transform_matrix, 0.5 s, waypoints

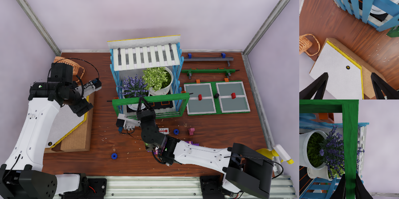R 305 39 232, 98 22 -5, 5 -1 100, 16. L 331 287 195, 33 -5 -94, -78 -58 -24, 83. Camera 9 11 875, 42 0 -91, -2 -100 -1
right matrix: -0.216 0.050 0.975 0.305 0.976 -0.010 0.217 0.039 0.020 0.999 -0.047 0.232; gripper: 0.016
left matrix: 0.535 -0.779 0.327 0.331 -0.813 -0.580 -0.050 0.287 0.229 -0.239 -0.944 0.195; gripper: 0.083

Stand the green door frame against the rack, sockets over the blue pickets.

right matrix: -0.216 0.062 0.974 0.309 0.976 0.006 0.216 0.041 0.007 0.998 -0.062 0.221; gripper: 0.000
left matrix: 0.535 -0.780 0.326 0.331 -0.813 -0.579 -0.050 0.287 0.228 -0.238 -0.944 0.195; gripper: 0.084
